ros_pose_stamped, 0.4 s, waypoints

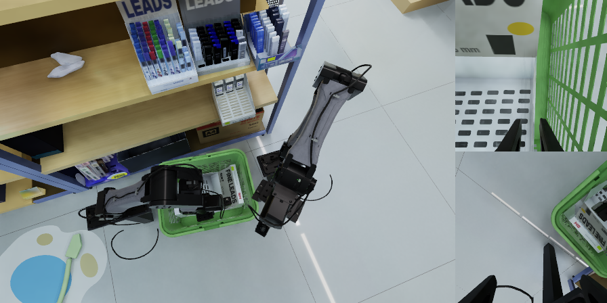R -154 -187 412, -14 1 -99, 75 66 -10, 92. L -63 20 131, -5 -22 -97, -100 9 3, 20. Camera -207 -16 1168, 34 -10 -94, -30 -96 0
right_pose: {position: {x: -0.1536, y: -0.1875, z: 0.4118}, orientation: {x: -0.414, y: -0.907, z: 0.024, w: 0.069}}
right_gripper: {position: 0.0916}
left_pose: {position: {x: -0.0632, y: 0.0204, z: 0.1313}, orientation: {x: 0.673, y: -0.731, z: 0.065, w: 0.094}}
left_gripper: {position: 0.0204}

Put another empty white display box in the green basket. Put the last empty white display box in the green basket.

right_pose: {position: {x: -0.1541, y: -0.1874, z: 0.4117}, orientation: {x: -0.415, y: -0.907, z: 0.025, w: 0.071}}
right_gripper: {position: 0.0920}
left_pose: {position: {x: -0.0597, y: 0.0345, z: 0.1660}, orientation: {x: 0.671, y: -0.731, z: 0.068, w: 0.099}}
left_gripper: {position: 0.0211}
